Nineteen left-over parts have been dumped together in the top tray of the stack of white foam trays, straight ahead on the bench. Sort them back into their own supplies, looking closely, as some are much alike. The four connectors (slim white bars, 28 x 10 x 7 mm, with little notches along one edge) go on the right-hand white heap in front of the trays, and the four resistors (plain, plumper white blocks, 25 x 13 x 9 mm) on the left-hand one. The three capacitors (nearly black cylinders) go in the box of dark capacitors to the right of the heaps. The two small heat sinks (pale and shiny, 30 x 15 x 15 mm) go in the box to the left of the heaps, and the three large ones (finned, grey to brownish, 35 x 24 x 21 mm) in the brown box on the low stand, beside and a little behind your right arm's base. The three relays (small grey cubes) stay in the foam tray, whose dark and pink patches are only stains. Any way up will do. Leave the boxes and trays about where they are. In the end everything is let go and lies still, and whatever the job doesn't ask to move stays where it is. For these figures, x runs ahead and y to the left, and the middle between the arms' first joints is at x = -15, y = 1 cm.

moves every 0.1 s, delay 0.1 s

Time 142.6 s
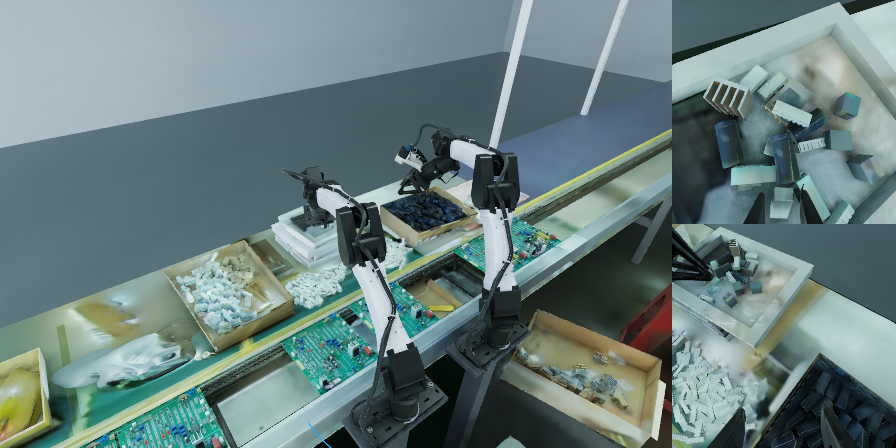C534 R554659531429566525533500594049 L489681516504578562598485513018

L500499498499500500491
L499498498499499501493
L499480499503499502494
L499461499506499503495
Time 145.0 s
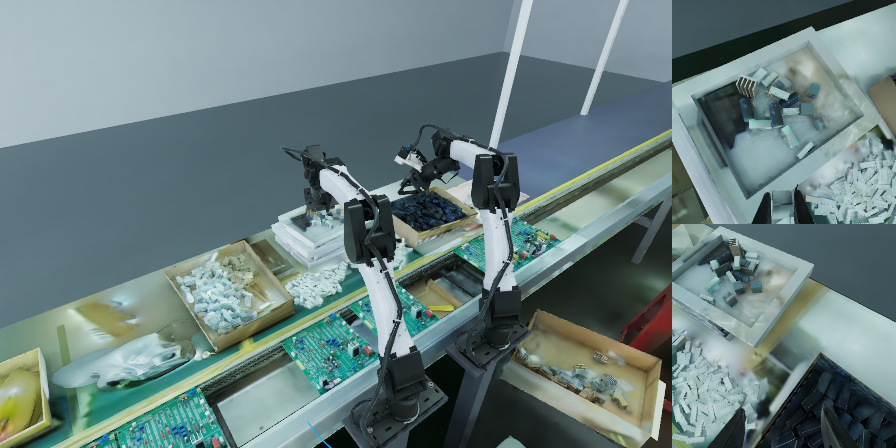C534 R554660531429566525533500594049 L491660503502579561598487513014

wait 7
L498497495
L496492491
L491491477500497500500
L487491464500495500500
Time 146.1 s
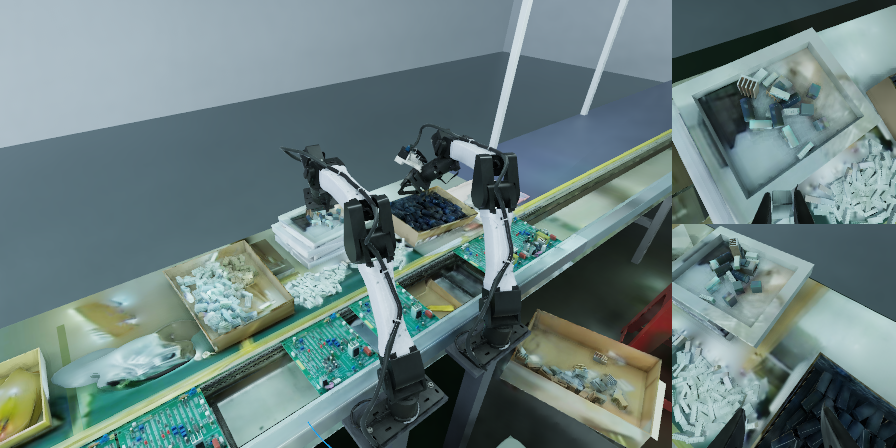C534 R554660531429566525533500594049 L490659502502579562598487514014

L483496451498493500500
L481503445497493500500
L480513439494491500500
L479519435493491499500
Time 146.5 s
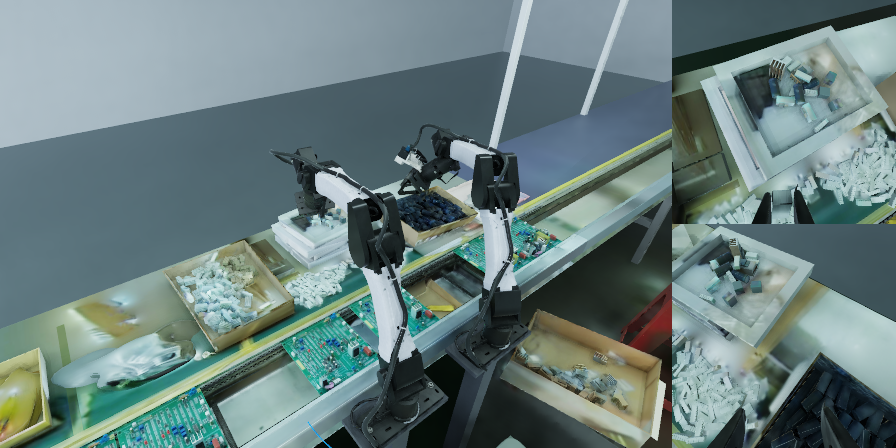C534 R554660531429566525533500594049 L483655485496578562596487523014

L478537433493490499500
L476553433493489500500
L485575448491492499500
L493589465490496499500
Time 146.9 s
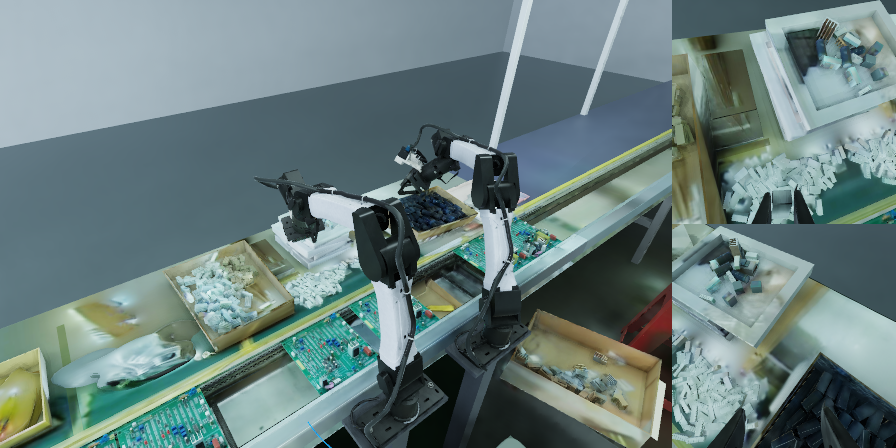C534 R554660531429566525533500594049 L474666466487579560592487537013

L501584480490499499500
L504576485490500498500
L503564487491500497500
L504556487491501497500
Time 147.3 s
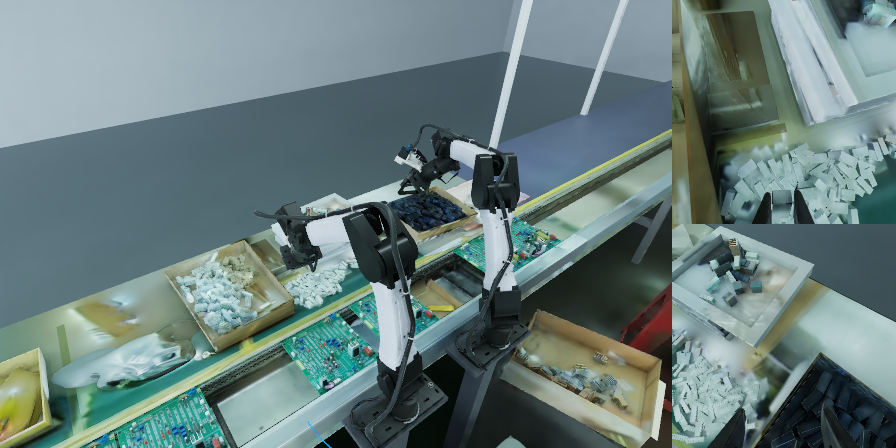C534 R554660531429566525533500594049 L474684464486580559592488538013

L504544487492501498500
L504536487492501498500
L504531487492501498500
L504529488492500498500
